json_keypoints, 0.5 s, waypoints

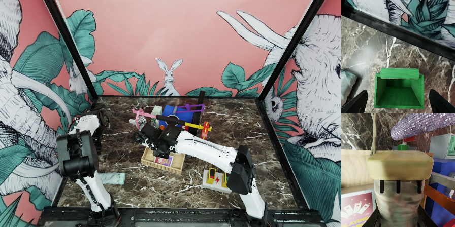R 276 89 162, 46 6 -88, 87 -21 44, 41. L 291 465 79, -19 46 -86, 92 39 0, 85. Camera -122 55 888, 63 0 -77, 0 -100 1
{"right": {"points": [220.6, 81.2, 268.5, 250.0, 95.0, 149.1, 302.8, 82.0, 175.9]}, "left": {"points": [314.8, 409.3, 183.0, 339.9, 485.3, 79.2, 242.9, 444.4, 79.2]}}

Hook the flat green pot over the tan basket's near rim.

{"right": {"points": [221.2, 73.9, 269.8, 271.2, 86.2, 161.0, 288.3, 81.3, 170.1]}, "left": {"points": [312.6, 415.5, 166.4, 339.5, 490.8, 62.4, 240.8, 451.9, 62.8]}}
